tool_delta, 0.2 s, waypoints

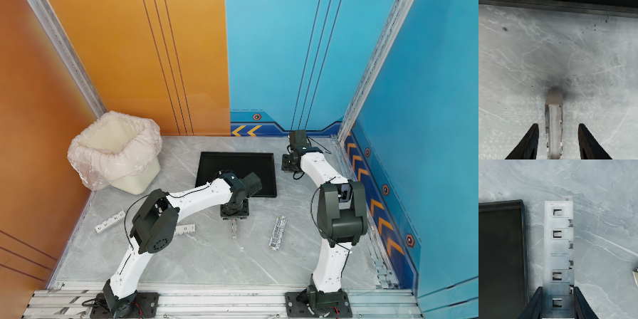R 218 766 605, 5 86 51, 99 1 -11, 31. L -19 837 415, -1 99 12, 100 0 5, 41. Camera 871, 0 77 64, 100 0 0

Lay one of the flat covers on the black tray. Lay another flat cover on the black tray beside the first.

R500500500500500500494 L500498510501501500499
